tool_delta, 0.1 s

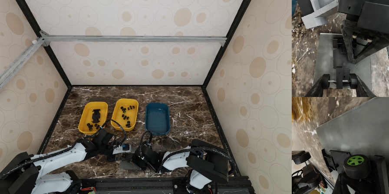R -74 848 244, -71 68 18, 63 73 -25, 0. L -115 817 271, 64 76 6, 5 4 -100, 50. Camera 866, 1 76 65, 100 -2 0

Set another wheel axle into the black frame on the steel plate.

R501519502493501501500 L495505507497501498495
